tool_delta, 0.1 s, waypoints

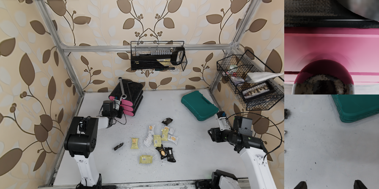R 401 689 378, -8 76 64, 99 0 12, 55. L -158 775 608, 29 54 79, 94 0 -34, 29. Camera 870, 0 72 69, 100 0 0

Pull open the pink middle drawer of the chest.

R500500500500499499501 L485503471501499499498
